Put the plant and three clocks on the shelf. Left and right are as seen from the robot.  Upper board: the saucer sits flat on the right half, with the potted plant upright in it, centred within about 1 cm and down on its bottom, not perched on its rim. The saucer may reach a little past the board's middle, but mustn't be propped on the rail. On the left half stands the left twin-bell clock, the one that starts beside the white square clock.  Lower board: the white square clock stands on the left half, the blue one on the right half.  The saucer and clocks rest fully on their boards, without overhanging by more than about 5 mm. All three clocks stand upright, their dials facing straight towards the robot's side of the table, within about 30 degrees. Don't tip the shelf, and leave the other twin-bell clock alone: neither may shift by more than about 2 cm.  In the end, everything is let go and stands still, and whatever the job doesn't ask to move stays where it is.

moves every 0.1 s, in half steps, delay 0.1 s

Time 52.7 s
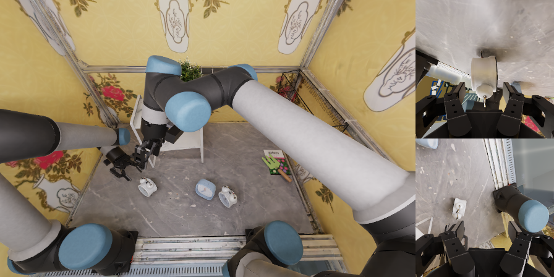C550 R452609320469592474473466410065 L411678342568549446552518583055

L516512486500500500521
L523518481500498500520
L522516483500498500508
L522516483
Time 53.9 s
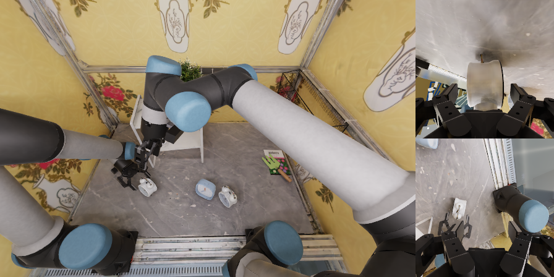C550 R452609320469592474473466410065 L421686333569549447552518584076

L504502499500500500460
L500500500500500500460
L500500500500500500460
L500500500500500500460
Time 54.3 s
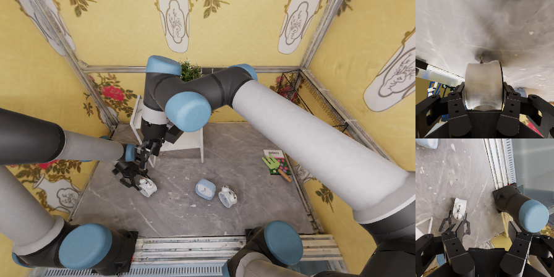C550 R452609320469592474473466410065 L422686333569549447552518584048

L502500500500500500460
L500500500500500500460
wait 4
L494456501
L488412502
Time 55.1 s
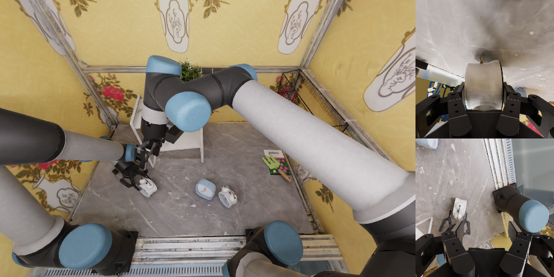C550 R452609320469592474473466410065 L422686333569549447552518584049

L463382507
L442388509
L424396512
L422400510
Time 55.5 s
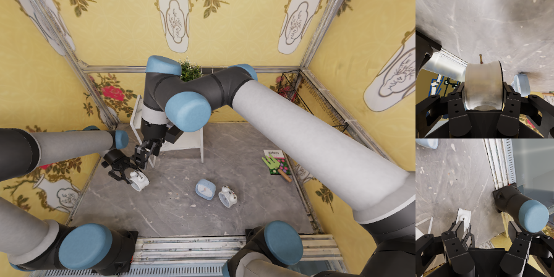C550 R452609320469592474473466410065 L413665334569549447552519584049

L449436507
L477472503
hold
hold
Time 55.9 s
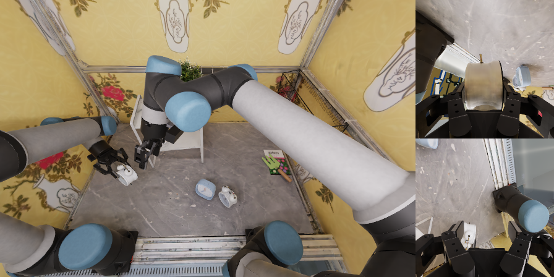C550 R452609320469592474473466410065 L407657335569549447552518584049

hold
L504474519504496502490
L515400558513490508490
L531294591524480515490
L547200587534472517490
L537282545523480511490
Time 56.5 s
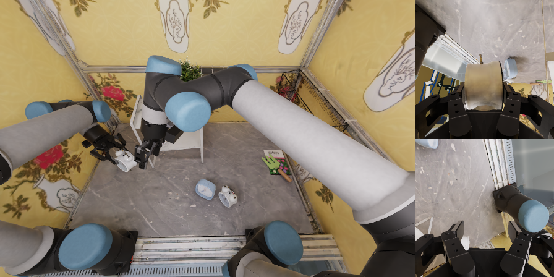C550 R452609320469592474473466410065 L410634346569558457544513589049

L539274507524480505490
L537286477520482503490
L539276467522480501490
L519392476510490501490
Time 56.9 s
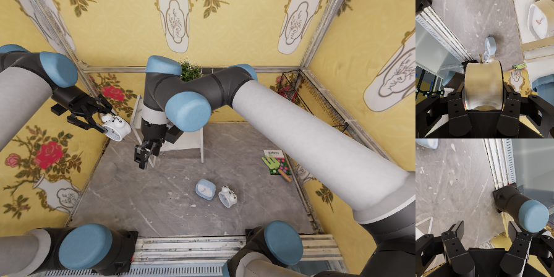C550 R452609320469592474473466410065 L417592347571566476531500595049

L505472493
hold
hold
hold
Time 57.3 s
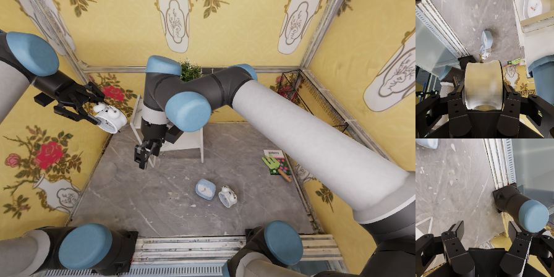C550 R452609320469592474473466410065 L418583345571567480528498596049

L507504525498496498490
L524516592491486493490
L546534675482474486490
L563556734473466478490
L568574741469464476490
